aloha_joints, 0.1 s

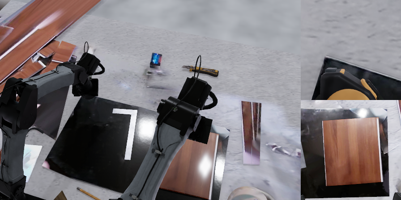R joints -12 77 99 -84 -6 -11, 274 -272 313, 46 0 -89, 0 -100 0, 92. L joints -11 122 96 -42 -13 -27, 491 174 70, 39 16 -91, 32 -95 -3, 51. Camera -194 -309 1035, 59 18 -79, 29 -96 0
[-0.197, 2.137, 1.669, -0.733, -0.233, -0.463, 0.56, -0.218, 1.346, 1.719, -1.475, -0.101, -0.189, 1.00]

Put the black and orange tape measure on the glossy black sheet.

[-0.257, 1.987, 1.481, -0.644, -0.287, -0.535, 0.11, -0.218, 1.346, 1.719, -1.475, -0.101, -0.189, 1.00]
